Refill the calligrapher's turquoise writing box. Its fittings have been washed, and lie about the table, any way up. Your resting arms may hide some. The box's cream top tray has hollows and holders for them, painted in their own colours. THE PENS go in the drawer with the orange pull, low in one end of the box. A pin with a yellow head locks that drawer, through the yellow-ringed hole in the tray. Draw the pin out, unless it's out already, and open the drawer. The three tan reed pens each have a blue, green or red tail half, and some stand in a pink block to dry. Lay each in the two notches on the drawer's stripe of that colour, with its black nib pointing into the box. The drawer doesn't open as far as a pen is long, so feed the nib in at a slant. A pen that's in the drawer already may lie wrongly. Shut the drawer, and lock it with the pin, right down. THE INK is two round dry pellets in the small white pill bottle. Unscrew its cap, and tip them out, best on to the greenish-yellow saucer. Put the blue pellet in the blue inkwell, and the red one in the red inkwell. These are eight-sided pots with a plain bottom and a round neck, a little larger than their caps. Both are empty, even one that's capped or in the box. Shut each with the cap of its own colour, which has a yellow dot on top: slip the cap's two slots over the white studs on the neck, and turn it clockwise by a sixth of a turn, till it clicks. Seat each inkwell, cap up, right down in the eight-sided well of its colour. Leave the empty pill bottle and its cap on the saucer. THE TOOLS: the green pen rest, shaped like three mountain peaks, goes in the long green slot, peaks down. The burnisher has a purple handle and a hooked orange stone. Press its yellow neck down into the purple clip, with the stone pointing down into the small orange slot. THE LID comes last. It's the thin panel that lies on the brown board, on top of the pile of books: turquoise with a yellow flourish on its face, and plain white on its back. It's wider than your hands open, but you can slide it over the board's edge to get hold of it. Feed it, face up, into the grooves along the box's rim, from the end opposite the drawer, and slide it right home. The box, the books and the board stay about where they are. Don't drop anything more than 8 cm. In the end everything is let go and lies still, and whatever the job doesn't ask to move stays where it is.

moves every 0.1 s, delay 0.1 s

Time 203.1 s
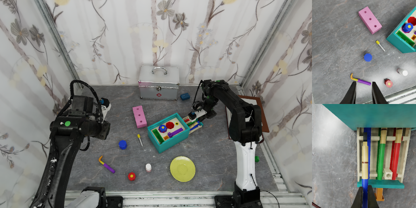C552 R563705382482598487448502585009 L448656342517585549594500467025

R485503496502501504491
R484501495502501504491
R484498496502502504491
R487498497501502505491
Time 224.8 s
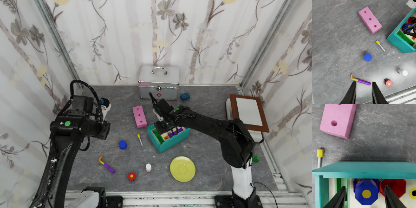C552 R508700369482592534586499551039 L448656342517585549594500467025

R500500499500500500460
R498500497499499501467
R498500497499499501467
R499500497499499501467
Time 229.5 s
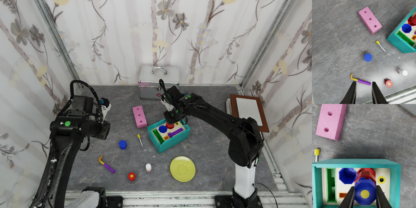C552 R518688375481593531586500551034 L448656342517585549594500467025

R500502500
R500502500
R500502500
R500502499
R500502499
R500502500
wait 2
R501502501502500501490
R503503502504499503490
R502505502504499503490
R501506500503499502490
R499501502503499502490
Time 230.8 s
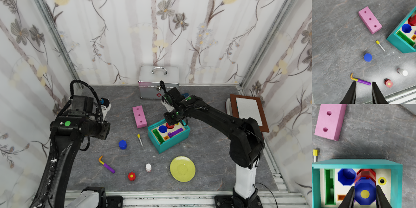C552 R518690375480592533586501551034 L448656342517585549594500467025

hold
hold
R502500498
R502501497
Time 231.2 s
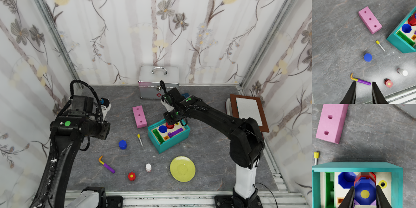C552 R518689375479591535586501551034 L448656342517585549594500467025

R502500498
hold
hold
hold
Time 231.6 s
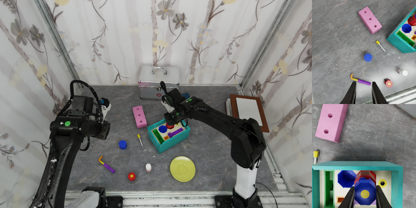C552 R518689375479591535586501551034 L448656342517585549594500467025

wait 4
R501501500
R502500501499501499490
R502500501
hold
hold
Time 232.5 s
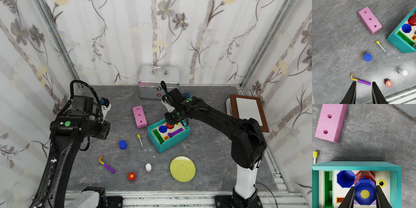C552 R519689375479591535586500551034 L448656342517585549594500467025

hold
hold
hold
hold
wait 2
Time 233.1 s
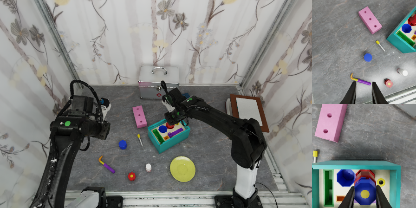C552 R519689375479591535586500551034 L448656342517585549594500467025

R500506500
R501510500
R501510499
R501513500
R501515500
R501515500
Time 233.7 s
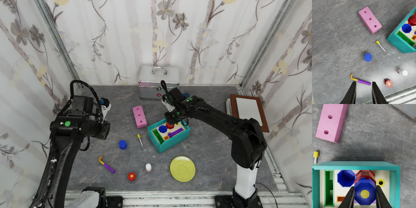C552 R519689375479591535586500551034 L448656342517585549594500467025

R500514500
R500513500
R500513500
R501513500
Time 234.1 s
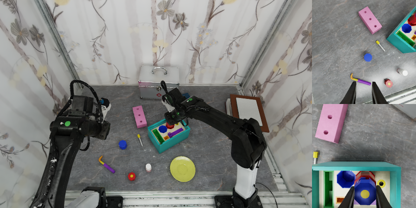C552 R518689376478591535586500551034 L448656342517585549594500467025

R501514499
R501512499
R501509500
R500505501
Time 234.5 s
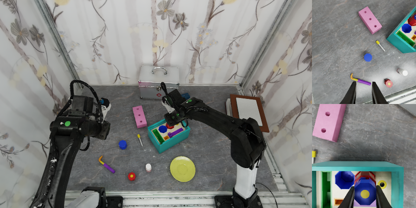C552 R519692375479592534586500551034 L448656342517585549594500467025

hold
hold
R500505500
R500510500
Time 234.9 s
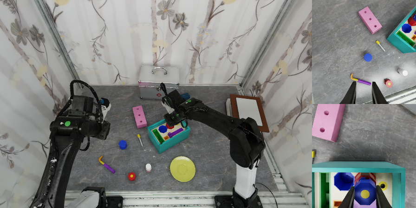C552 R519693375479592535586500551034 L448656342517585549594500467025

R500511500
R500511500
R499509501
R499508501
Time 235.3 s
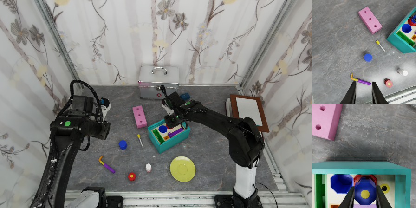C552 R519696375480592534586500551034 L448656342517585549594500467025

R499506501
R500506501
R499507501
R500506500
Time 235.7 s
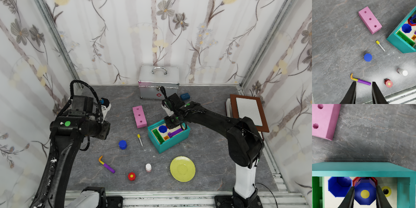C552 R519698375479592535586500551034 L448656342517585549594500467025

R500505500
hold
hold
hold
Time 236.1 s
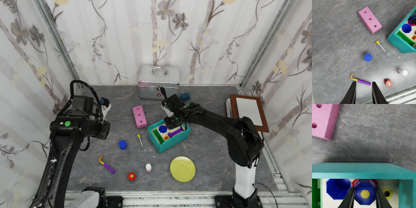C552 R519699375479591535586500551034 L448656342517585549594500467025

hold
R500501499499487500490
R499501498499475501490
R499501497498466501490
R499501497499461501490
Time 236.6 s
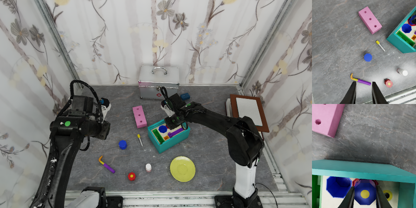C552 R519699375472592529575502566034 L448656342517585549594500467025

R499501498501458500490
R499500501502457499490
R500500501502467499490
R500500501501479499490
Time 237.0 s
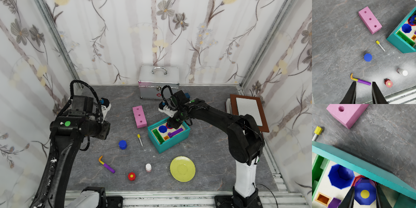C552 R519699375464591518550503586034 L448656342517585549594500467025

R500500501502488499514
R500500502501493499509
R501500502500496499508
hold
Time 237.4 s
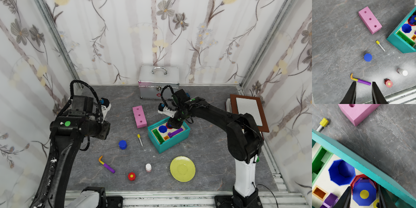C552 R520701375464592517543501590043 L448656342517585549594500467025

R498495499
R498495498
R498489501501500501500
R498483504503500501500
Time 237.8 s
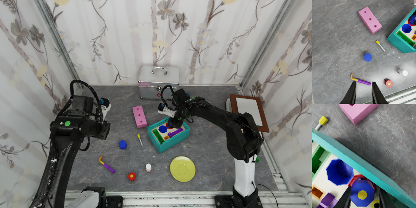C552 R520700376464592516541500591043 L448656342517585549594500467025

R499482501502514501500
R501484498501527500500
R503486498501544500500
R503486498502555500500
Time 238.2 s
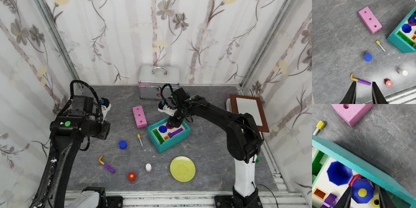C552 R520698376469593521556500583043 L448656342517585549594500467025

R502488500503557501500
R502490503503557503500
R504492503503542503500
R505491504503528503500
